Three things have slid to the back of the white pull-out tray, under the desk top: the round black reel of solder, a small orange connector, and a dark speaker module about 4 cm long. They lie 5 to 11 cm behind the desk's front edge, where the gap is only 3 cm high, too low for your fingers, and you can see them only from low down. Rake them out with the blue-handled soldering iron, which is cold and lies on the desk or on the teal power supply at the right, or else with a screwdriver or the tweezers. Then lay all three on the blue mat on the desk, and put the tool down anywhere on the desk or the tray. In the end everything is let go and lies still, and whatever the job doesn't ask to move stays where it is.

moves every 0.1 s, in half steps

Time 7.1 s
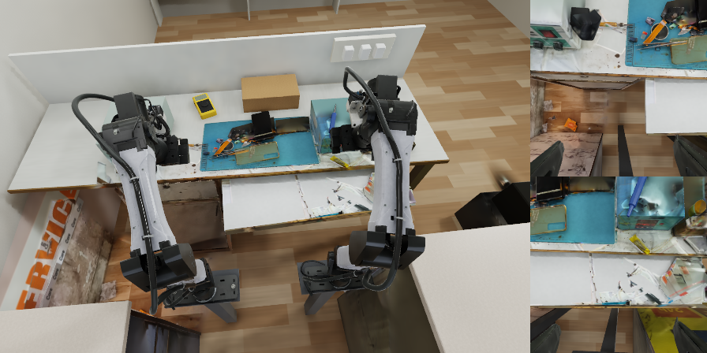C556 R558651376492587549599503510092 L435651368496588547599499511092

R503508520500504500495
R503518542498508500495
R505528567496512502488
R506534579496514502490
R506532583498516502495
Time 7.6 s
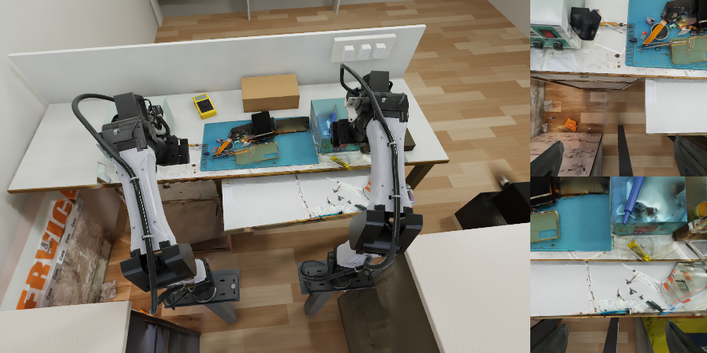C556 R559657386494589545600504506078 L435651368496588547599499511092

R504514558502514502500
R504508560504514500489
R505504573506516500489
R506512587506518500495
R503512566504516502500
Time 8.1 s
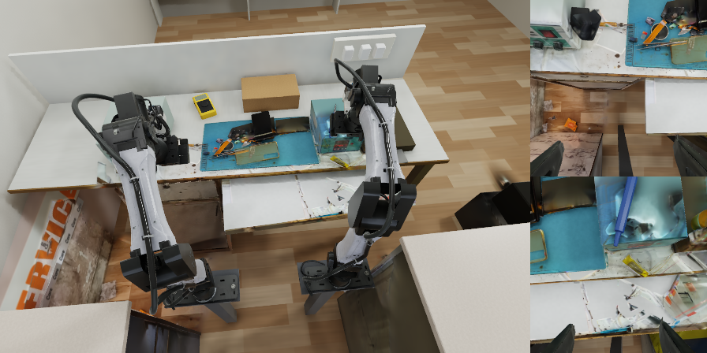C556 R560664399497590543600505498068 L435651368496588547599499511092

R503508566504516500490
R504502577506516500490
R505510591506518500495
R503512570504514500500
R503512568504514500489
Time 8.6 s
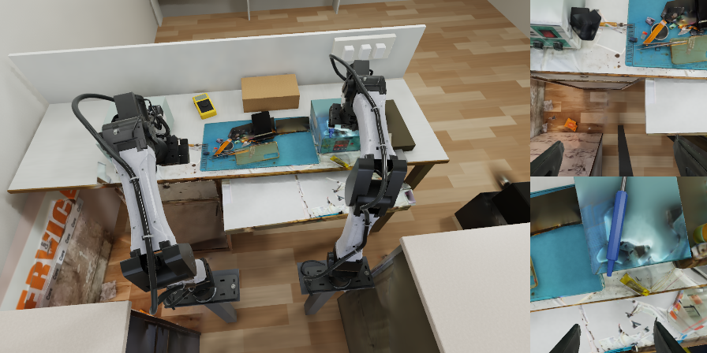C556 R561670412500592540599505489056 L435651368496588547599499511092

R502506576506516500489
R506510589506518500495
R503514568504514502500
R501520564502514502491
R502516562502514500491
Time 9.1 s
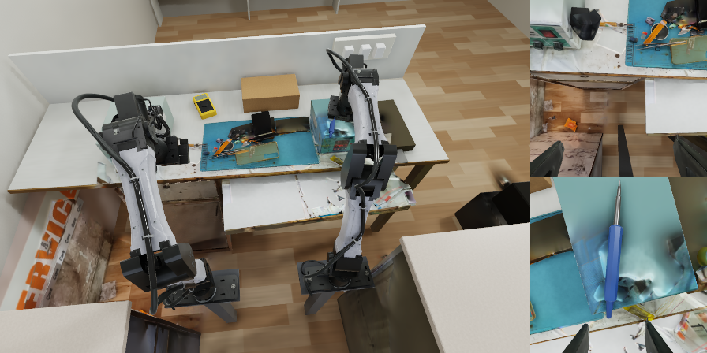C556 R563675426502592540598505482042 L435651368496588547599499511092

R501516564502514500495
R500520554500514500500
R499512544502510500500
R498510530504508500500
R497510518506506500500
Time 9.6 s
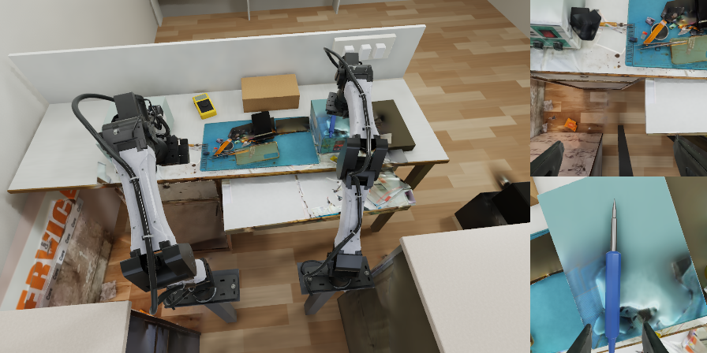C556 R564680434504592538597505476039 L435651368496588547599499511092

R495512514506504500500
R496518506
R496504506
R496498506506502498500
R496492506508502499500
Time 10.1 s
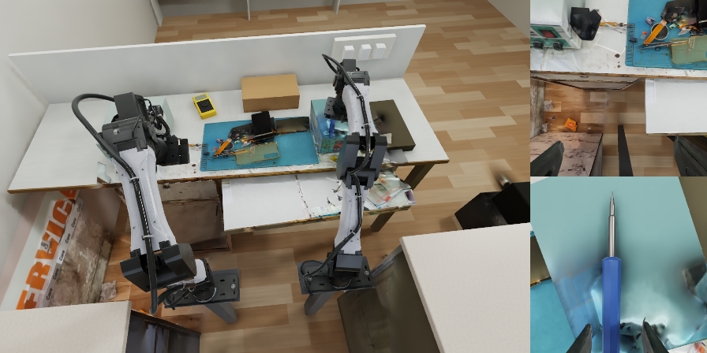C556 R564687435504593537597505475039 L435651368496588547599499511092

R496488504508504499500
R494478502508504499500
R494468502510502499500
R494466504510502499500
R494464504510502499500
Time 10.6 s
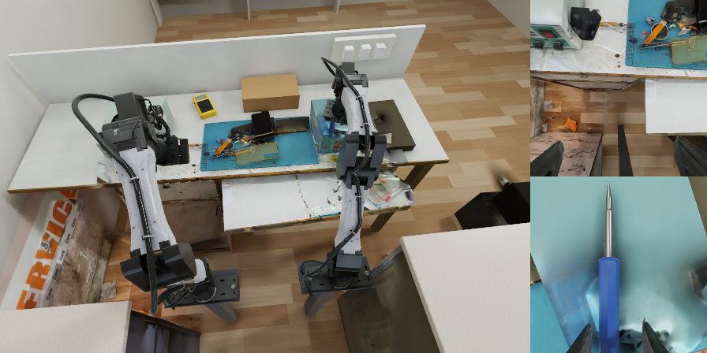C556 R564690435505593535597505475039 L435651368496588547599499511092

R494462504510502499500
R494462504510502499500
R496464504510502499500
R498466504510500499500
R500476504508500501500
R500490504
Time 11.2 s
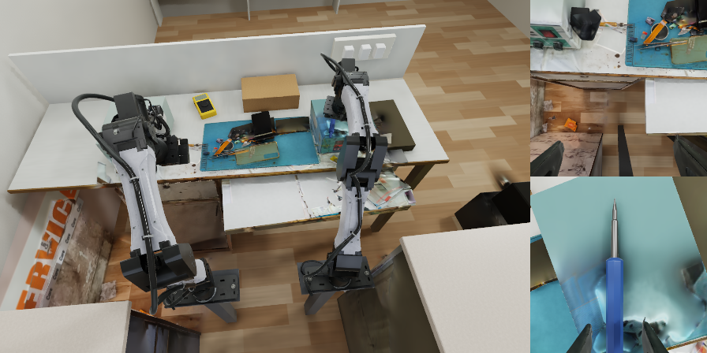C556 R563685435506592540597505475039 L435651368496588547599499511092

hold
R500506502
R500506502
R500506502
R500506500
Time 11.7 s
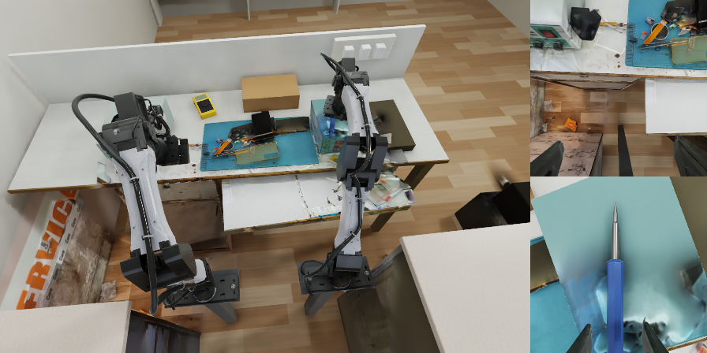C556 R563684436506591541597505475039 L435651368496588547599499511092

R500506500
R500506500
R500506500
R502506500
R502506500
R502506500
R502506500
R502506500
R502506500
R500506500
R500518506498502500490
R497530512498502500490
R499538516498502500495
R499548512494504502500
R498550504490504501500
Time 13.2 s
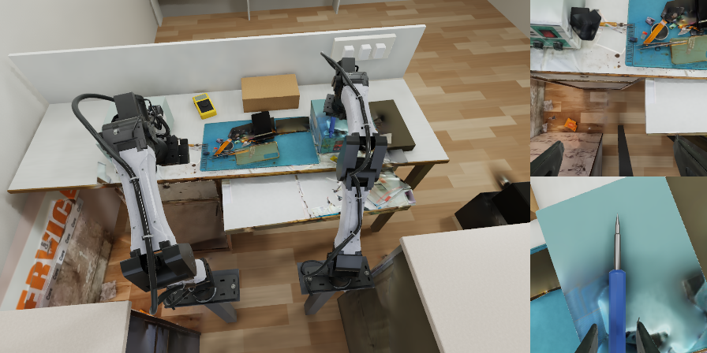C556 R563685438506590543596506474030 L435651368496588547599499511092

R498550500490502501500
R496546500494502502500
R496546498494502502500
R496544494492502501500
R498534494
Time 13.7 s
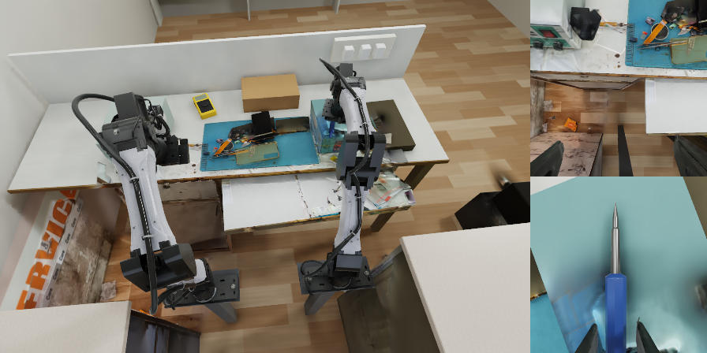C556 R563691439506591541596506474030 L435651368496588547599499511092

R498528496
R498524494
R498518496
R498516496
R498514496
R498514496
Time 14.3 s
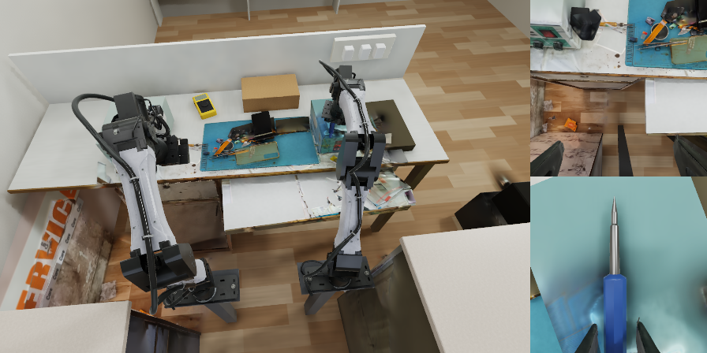C556 R563693439506591541596506474030 L435651368496588547599499511092

R498512496
R498510498
R498508498
R498508498
R498508498
R498508498
R498508498
R498508498
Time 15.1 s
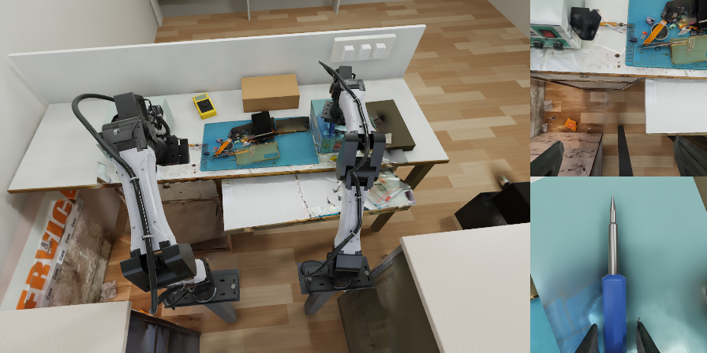C556 R563693439506591541596506473030 L435651368496588547599499511092

R498506498498500500470
R498508498498500500470
R496506498498498500482
R496506496498498500482
R496506496498500500482
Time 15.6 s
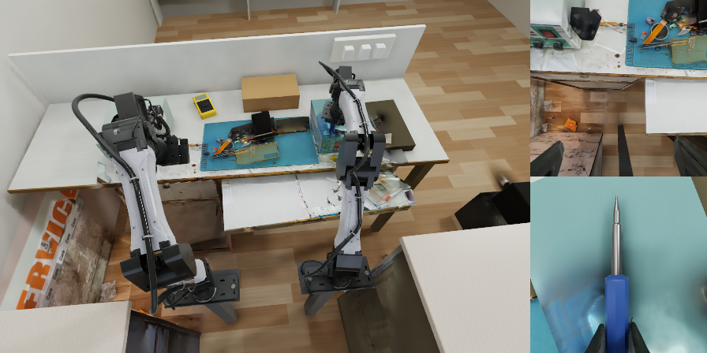C556 R563693439506591541596506473018 L435651368496588547599499511092

R496480496
R497452492
R487416479500502500490
R478386476508506499490
R465400463514512499490
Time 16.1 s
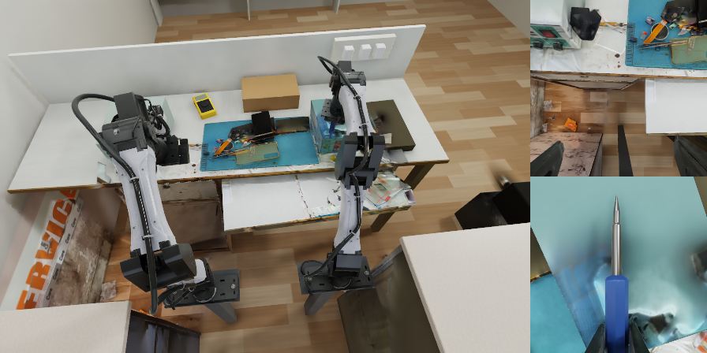C556 R560687432505594533596505471019 L435651368496588547599499511092

R459420451516518497490
R459434433516522497490
R479432454518518497490
R481432455518520497490
R480442448516522495490
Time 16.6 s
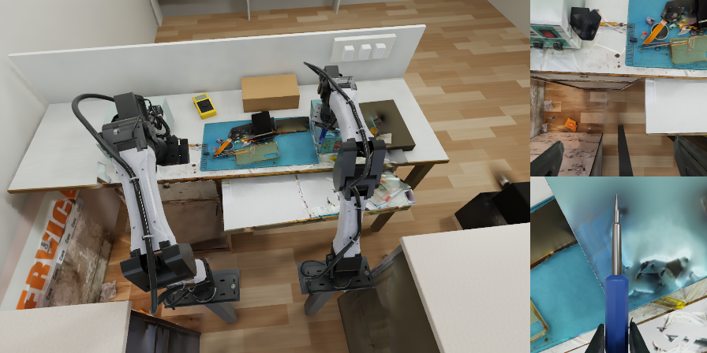C556 R552684421509594532593504463019 L435651368496588547599499511092

R467448431514524495490
R477444456518518497490
R481440457520520497490
R482446451518524497490
R471450434516526497490
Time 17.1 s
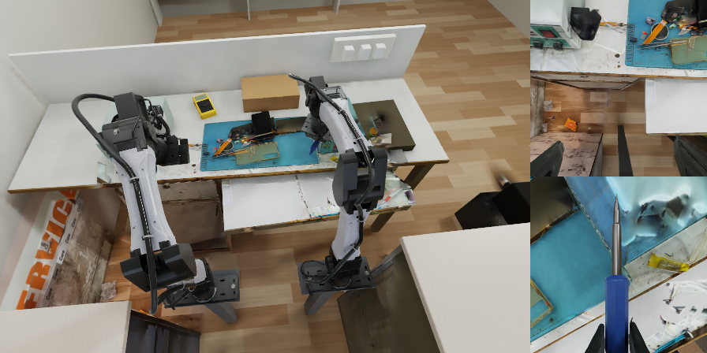C556 R544684408513594531589503454019 L435651368496588547599499511092

R479450454516520497490
R483450453516522497490
R484456443514526497490
R473460428512526497490
R484456451514522497490
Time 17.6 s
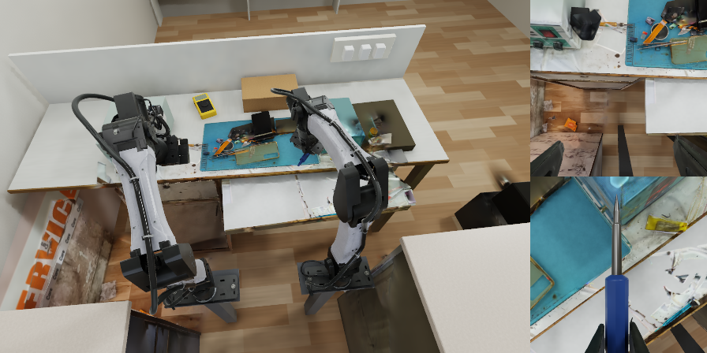C556 R536683396518594530583502445019 L435651368496588547599499511092

R487468455516524497490
R488486451516526497490
R478496438514526497490
R480508448518524497490
R485518461520524499490
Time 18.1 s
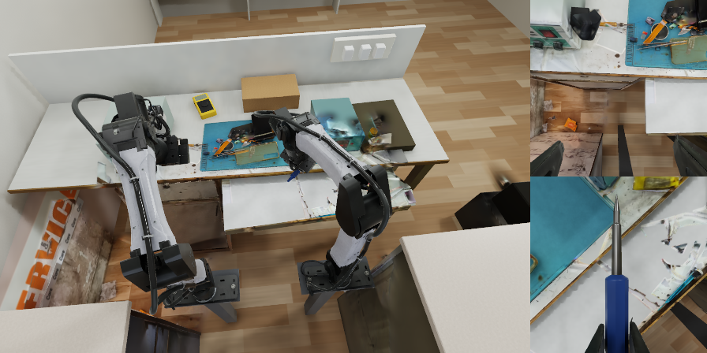C556 R529689383523593528577500436019 L435651368496588547599499511092

R488530467518524499490
R497508484516518499490
R497510488518516499490
R493520489520516499490
R490536477516516497490
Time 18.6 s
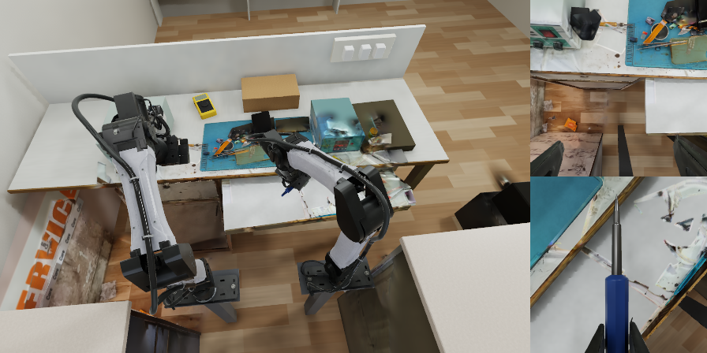C556 R526701376527592527571500429019 L435651368496588547599499511092

R491542481514514499490
R495548492516514499490
R500532500514510497490
R504534504510508497490
R501538512510504497490
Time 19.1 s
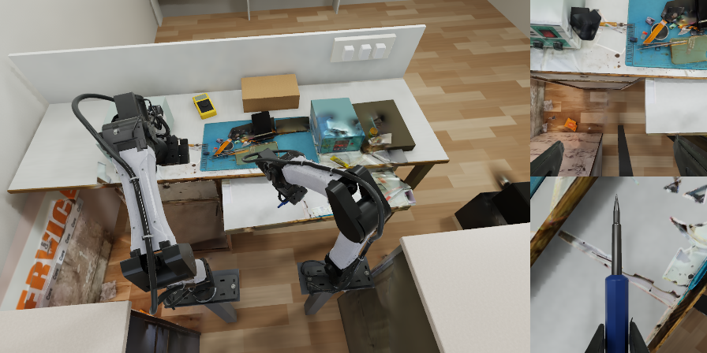C556 R525713373528592529566504425019 L435651368496588547599499511092

R503528510508502495490
R505526508506502494490
R503520514508502497490
R503522514506500494490
R505516512506500494490
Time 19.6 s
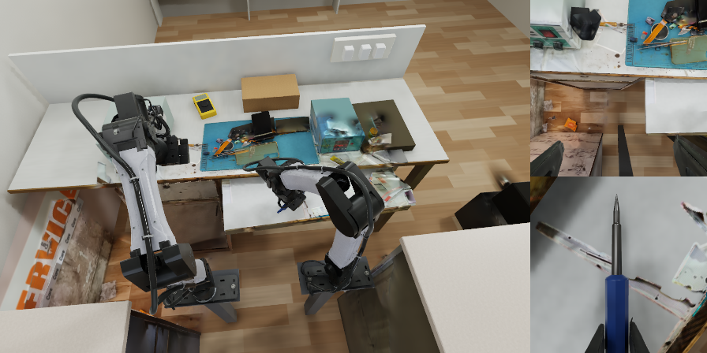C556 R525722372528591529566503425019 L435651368496588547599499511092

R503510514506500494490
R503506514508500497490
R503506516508500497490
R503504514506500494490
R503504514506500494490
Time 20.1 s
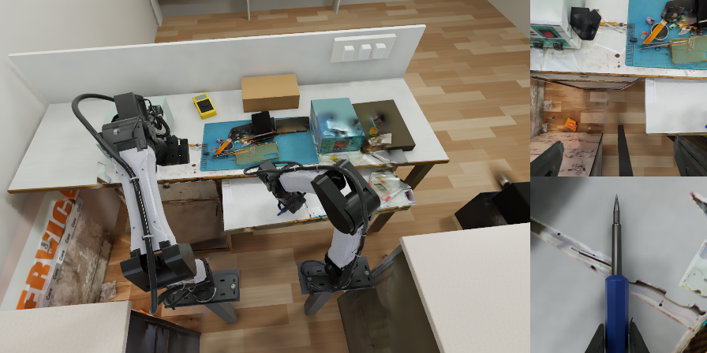C556 R525726372528591529566503425019 L435651368496588547599499511092

R503504514508500497490
R503500516508500497490
R503494514506500494490
R501492514506500494490
R501492514506500496490
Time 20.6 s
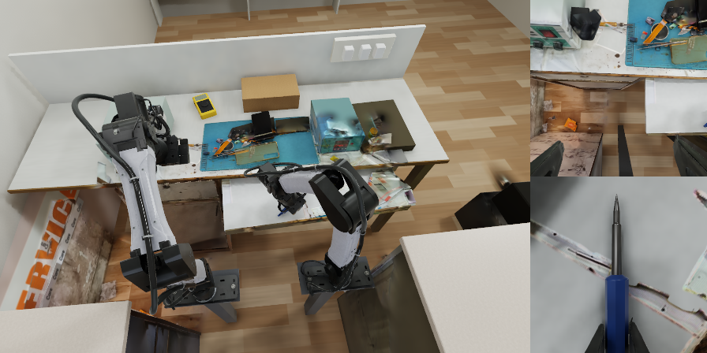C556 R525727372529591530566503425019 L435651368496588547599499511092

R501492514506500496490
R501490514506500498490
R499490514
R499492512
R499492512
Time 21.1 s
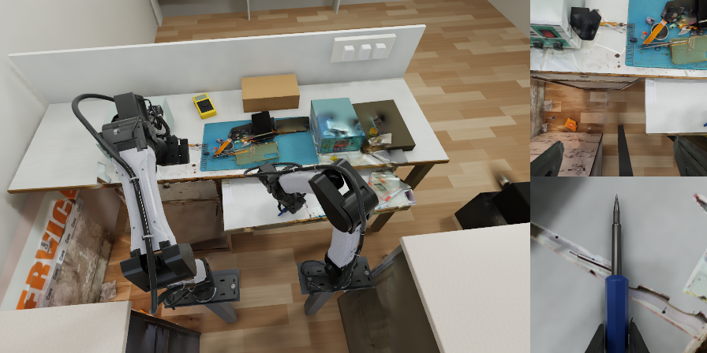C556 R525727373530590531566504425019 L435651368496588547599499511092

R497492510
R497494508
R498494506
R496494506
R496494506
R498496504
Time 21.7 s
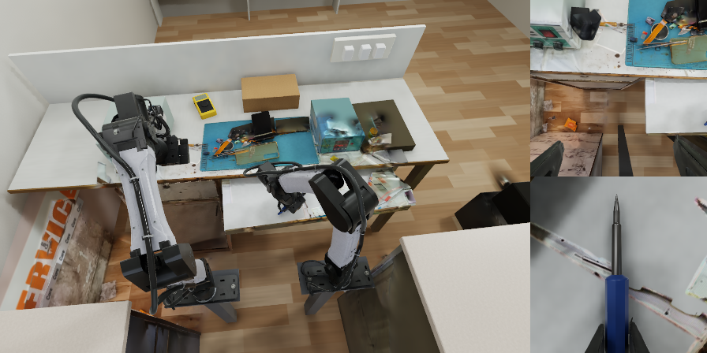C556 R525727373530590532566505425019 L435651368496588547599499511092

hold
hold
hold
R498496500500500500524 L516512499502504500500
R500496500500500500524 L530522500502510500500
R500492500500500500519 L550534498504516500491
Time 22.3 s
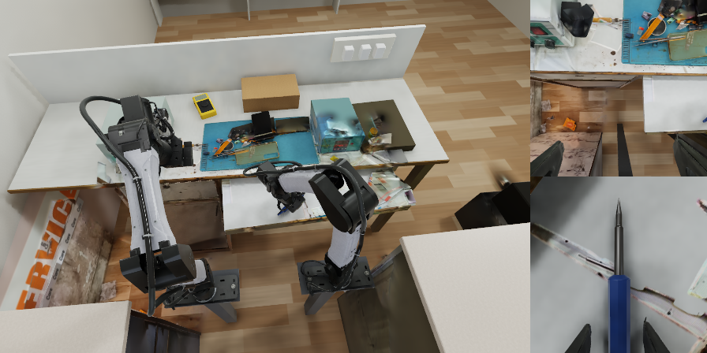C556 R525726374530590532566505425041 L438655369498589546600498508090

R502492498 L563534493510520501491
R500492498 L569538489510520499495
R502492496 L547522489508512499500
R502486496 L547526493508512499493
R502482494 L554532498510516501493
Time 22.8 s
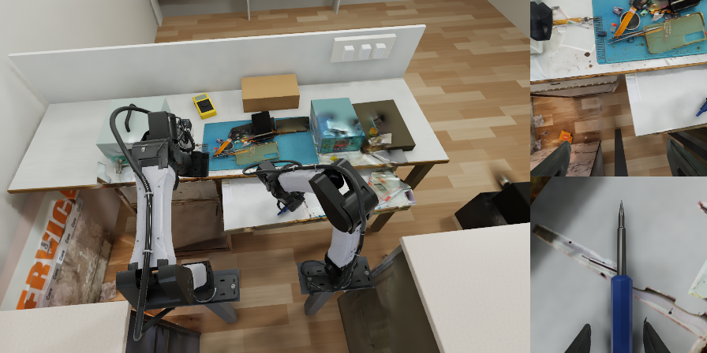C556 R525725374530590532566505425041 L451664368505587550600498494078

R500476496 L567542493508520501500
R500476498 L547530491506514500500
R500454500 L547530491506514498493
R502434502 L552534496510516499493
R498418506 L565542493510520499500
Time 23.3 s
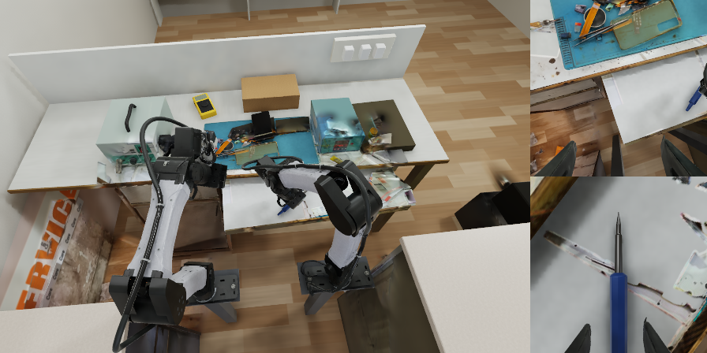C556 R525718374531590531566503425041 L464673367514584552598497479070

R495434508 L547532493506514500500
R510436505502496502500 L547532493506514500493
R524434500498492500500 L552534498510514501493
R532420502500490500500 L563544495510518499500
R522434504502490502500 L545532493506514500500
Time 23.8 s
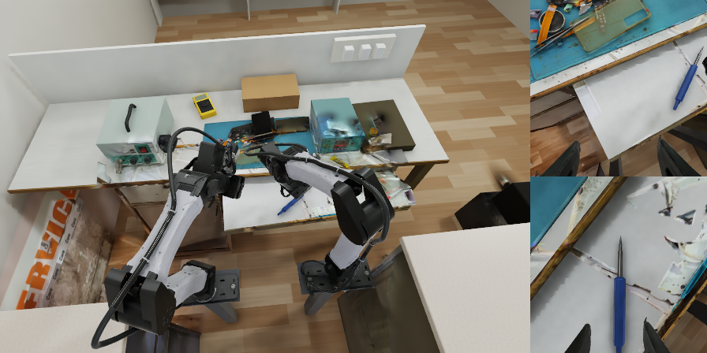C556 R527704376530589533568505426041 L476683366522582552594497465064

R534442500500484502500 L545532493506514500493
R550448496496478500500 L552534498510516499493
R563442493494474500500 L563546495508520499500
R545456491494474500500 L545536493504514500500
R543458491492472499500 L546538495504514502493
